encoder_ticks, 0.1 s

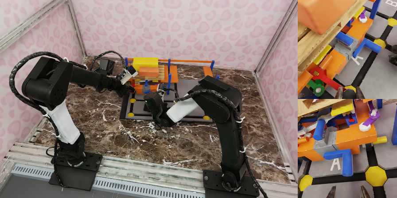R joints 56 116 52 33 36 41, 343 36 53, 86 26 -45, 11 -94 -33, 29. L joints -10 89 46 -1 30 29, 368 150 95, 48 -60 -64, -78 -63 0, 17. Camera -278 -32 746, 67 10 -74, 15 -99 0
2685,3371,2642,2424,2458,2519,29,1939,3065,2568,2037,2395,2377,17

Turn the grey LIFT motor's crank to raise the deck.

2684,3371,2643,2441,2469,2520,31,1939,3065,2568,2037,2395,2377,12
